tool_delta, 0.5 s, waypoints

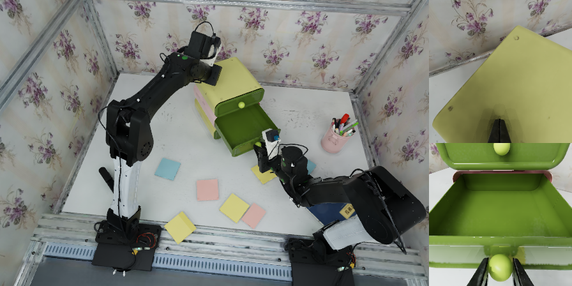R 171 761 498, -44 31 84, 89 1 46, 23. L 3 635 725, 33 68 66, 89 1 -45, 0. Camera 875, 1 83 56, 100 -2 0

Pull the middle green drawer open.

R498501479499499500477 L486501505499495500501
